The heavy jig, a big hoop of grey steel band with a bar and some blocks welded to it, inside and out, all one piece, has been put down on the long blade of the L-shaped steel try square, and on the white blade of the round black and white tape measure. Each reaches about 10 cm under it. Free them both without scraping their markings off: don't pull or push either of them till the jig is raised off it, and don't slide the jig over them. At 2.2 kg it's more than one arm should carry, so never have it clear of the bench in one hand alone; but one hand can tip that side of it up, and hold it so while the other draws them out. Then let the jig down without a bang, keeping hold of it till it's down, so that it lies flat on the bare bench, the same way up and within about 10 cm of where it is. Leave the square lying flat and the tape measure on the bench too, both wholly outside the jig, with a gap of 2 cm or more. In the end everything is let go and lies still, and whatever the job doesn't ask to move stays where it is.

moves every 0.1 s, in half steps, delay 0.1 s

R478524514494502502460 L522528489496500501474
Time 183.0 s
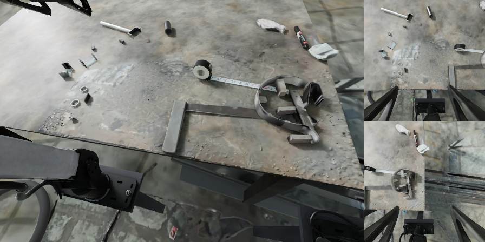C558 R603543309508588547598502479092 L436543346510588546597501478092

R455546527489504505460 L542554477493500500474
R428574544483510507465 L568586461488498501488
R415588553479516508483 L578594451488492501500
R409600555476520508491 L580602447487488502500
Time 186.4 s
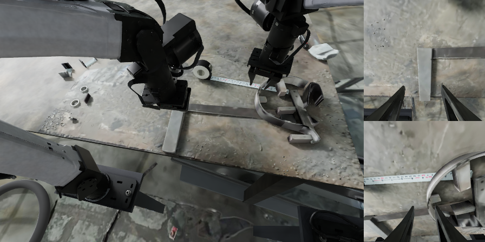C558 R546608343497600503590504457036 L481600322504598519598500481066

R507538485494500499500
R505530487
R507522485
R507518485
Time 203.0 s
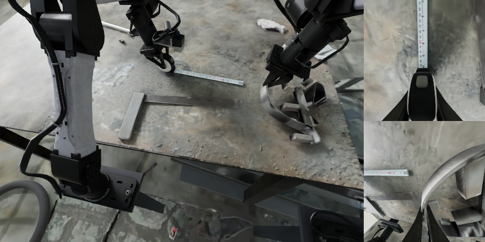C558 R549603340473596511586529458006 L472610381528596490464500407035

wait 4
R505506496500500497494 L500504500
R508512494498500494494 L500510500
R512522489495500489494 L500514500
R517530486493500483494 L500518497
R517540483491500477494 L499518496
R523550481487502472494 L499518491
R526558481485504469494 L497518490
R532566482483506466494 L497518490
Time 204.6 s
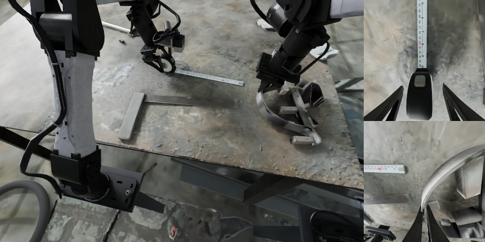C558 R546607338484599507591517461006 L472611382529595491464502407073

R535552494485512472494 L494484495
R534552493486510473494 L489464495
R533552494485510476494 L487428502
R531550495485510476494 L484398516
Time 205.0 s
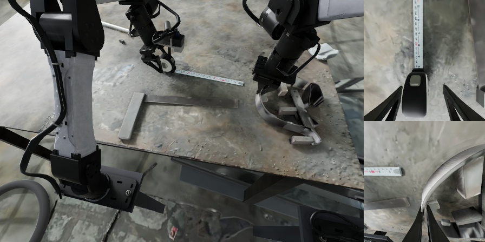C558 R546610338489599505591512460006 L472609380528595487464498407074

R529550496486510478494 L481388521508500501500
R529550496489510481494 L478396524508500501500
R526548496488510484494 L478428521506502501500
R525548497488510484494 L482468516508500501500
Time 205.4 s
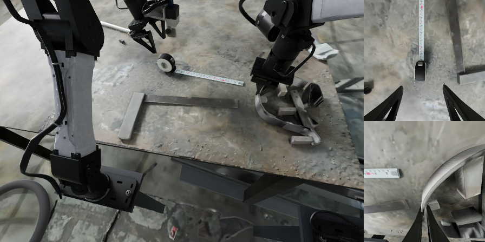C558 R546611339492600504591509460006 L470587381529595491465502406074

R525546497488510484494 L483500507
R526546496488508484494 L486506505
R524544495489508485494 L488506504
R525542494489508485494 L488506504
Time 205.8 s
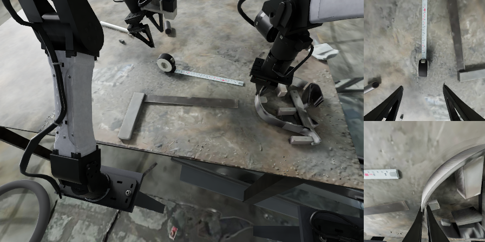C558 R546611339493600504591508460006 L470585382530595493465504406074

R525542494489508485494 L488506504
R523540494489506488494 L488506504
R517534490491504491494 L489506505
R516526488491502494494 L491508504
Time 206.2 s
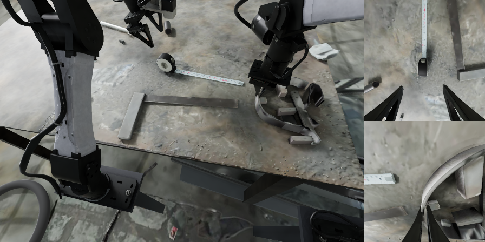C558 R547614340498600503591503458006 L469584382530595494465504406074

R511516487492502499494 L494510502
R508514487493502500494 L496510501
R508514487493502500494 L497508500
R508514487493502500494
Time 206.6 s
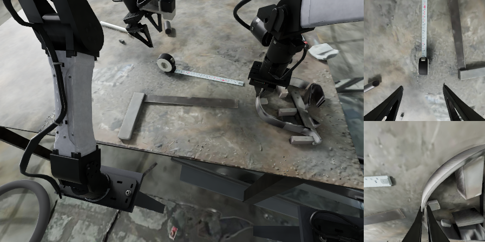C558 R548615340499600502590502457006 L468585383528596494465504406074

R507514490493502500494
R507514490494502499494
R507514490494502499494
R507514490494502499494
R507512490494502499494
R507512490494502499494
R506512491
R506512491
R506512491
R506512491
R506512491
R504508492494502499540
R504502495494502499540
R498484497496500501530
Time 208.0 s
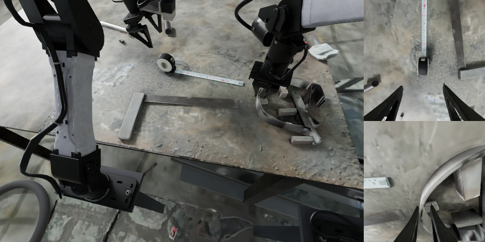C558 R550616340499600501590501456032 L468585383528596493465504406074

R483460500501498502506
R476428508507496503500
R475404510508496504500
R475388513511496505500
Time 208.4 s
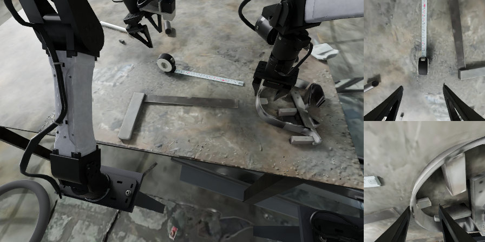C558 R552612337501600495590497456049 L468585383528596493465504406074

R474378516515498507500
R475388513516498506500
R475394513516498506500
R475418510516498506500
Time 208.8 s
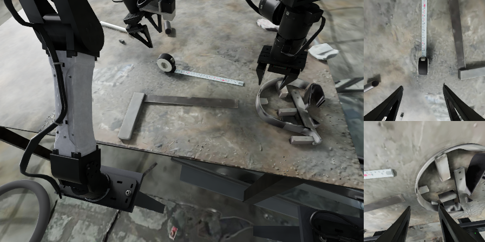C558 R551600338502600493590496456049 L468585383528596493465504406074

R474440509516498506500
R478456504513498505500
R477456502513498505500
R477456502513498505500
R477456502513498505500
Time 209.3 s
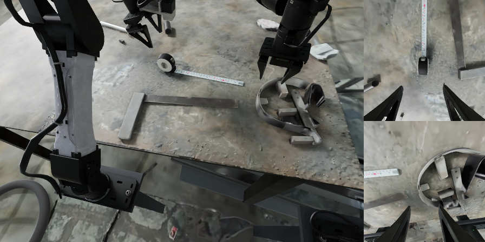C558 R551597339501600495590497456049 L468585383528596493465504406074

R481462501511498505500
R483474500507498503500
R484490499
R490500497
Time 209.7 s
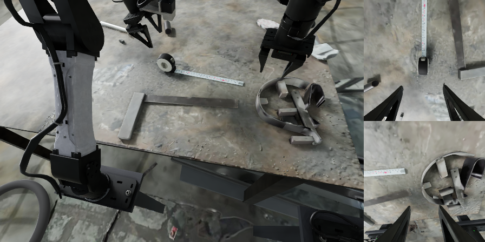C558 R550591340499600501590501457049 L468585383528596493465504406074

R496502498
hold
hold
hold
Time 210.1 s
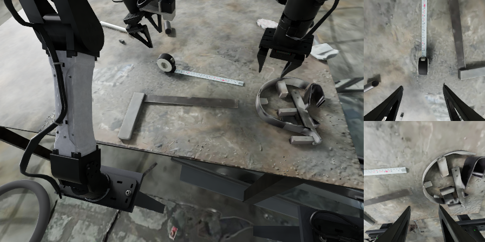C558 R549591340499600501590501457049 L468585383528596493465504406074

R500504500
R500504500
R500504500
R500504500
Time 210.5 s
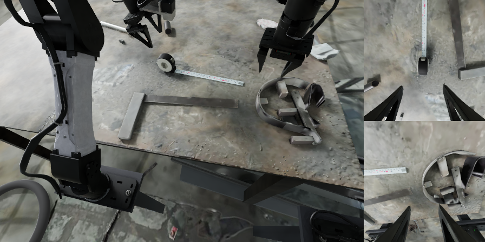C558 R549591340499600501590501457049 L468585383528596493465504406074

R500504500
R500506500
R500506500
R500506500
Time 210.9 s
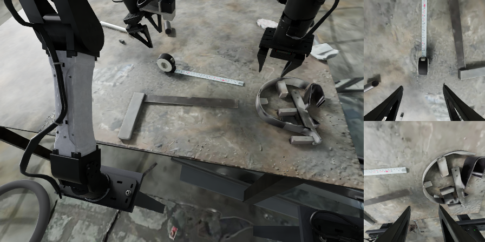C558 R549591340499600501590501457049 L468585383528596493465504406074

R500504500
R500504500
R500504500
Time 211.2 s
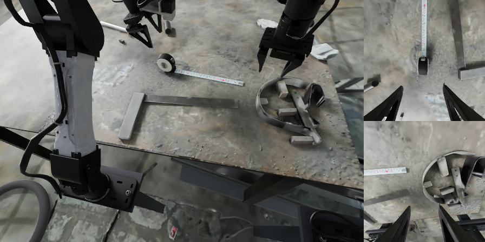C558 R549591340499600501590501457049 L468585383528596493465504406074

R500504500
R500504500
R500504500
R500504500
R500504500
done
